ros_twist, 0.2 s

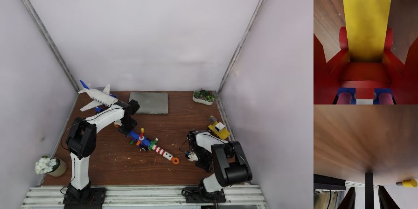R 129 -351 33, -30 -46 -83, 85 -52 -2, 36. L 335 110 61, 0 1 -100, 85 -53 -1, 52. Camera -120 -53 896, 63 -1 -78, -1 -100 1

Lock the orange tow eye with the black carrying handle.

right_twist: {linear: {x: 0.002, y: 0.000, z: -0.001}, angular: {x: 0.00, y: 0.00, z: 0.00}}
right_gripper: {position: 0.031}
left_twist: {linear: {x: 0.000, y: 0.000, z: 0.000}, angular: {x: 0.00, y: 0.00, z: 0.00}}
left_gripper: {position: 0.038}
